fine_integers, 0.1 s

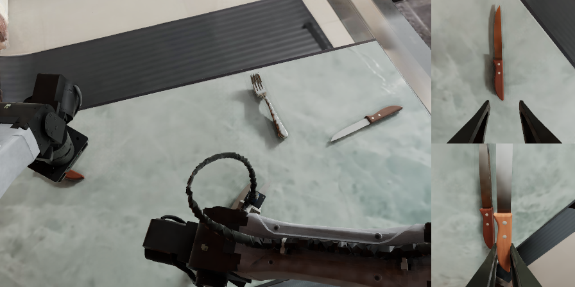R 172 -69 71, 12 -13 -98, -74 -68 0, 21. L 447 202 72, 26 23 -94, 73 -69 3, 48. Camera 91 -22 701, 43 -13 -89, -29 -96 0
17183,-6918,7095,28041,-12333,2497,2089,44713,20208,7243,-27458,-11903,-5059,4783

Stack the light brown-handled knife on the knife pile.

16987,-6839,7272,27972,-12423,2354,0,44187,20639,6656,-27105,-11920,-4871,4824
